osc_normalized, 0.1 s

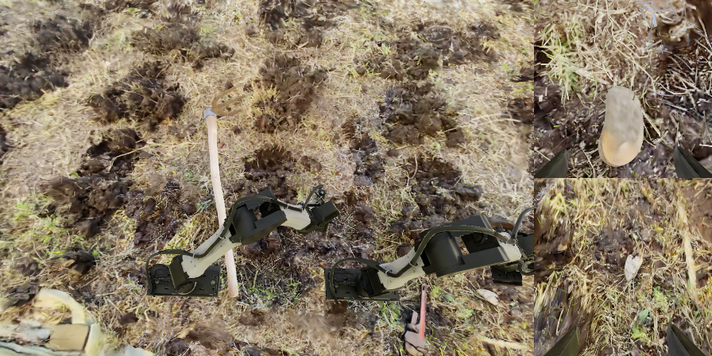R 46 -693 254, -10 -56 -82, -98 17 0, 67. L 276 -150 89, 47 -18 -86, -37 -93 0, 80. Camera -162 7 1170, 49 2 -87, 2 -100 -1

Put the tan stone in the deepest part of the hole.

[0.000, 0.000, 0.000, 0.000, 0.000, 0.000, -0.43, 0.006, -0.008, -0.040, -0.003, 0.004, -0.008, -0.75]
